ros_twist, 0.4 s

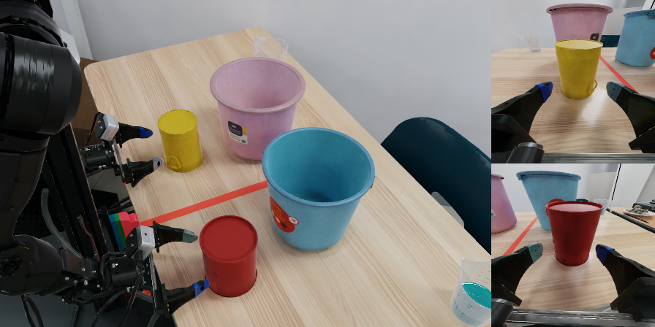R 161 -175 64, 99 -16 -5, -16 -99 0, 93. L 169 148 61, 100 -3 -7, -3 -100 -1, 93. Camera 54 -620 746, 29 65 -70, 92 -40 0

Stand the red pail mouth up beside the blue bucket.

right_twist: {linear: {x: 0.012, y: -0.004, z: -0.012}, angular: {x: 0.01, y: 0.00, z: 0.00}}
right_gripper: {position: 0.094}
left_twist: {linear: {x: 0.012, y: -0.009, z: -0.005}, angular: {x: -0.02, y: -0.06, z: 0.15}}
left_gripper: {position: 0.094}
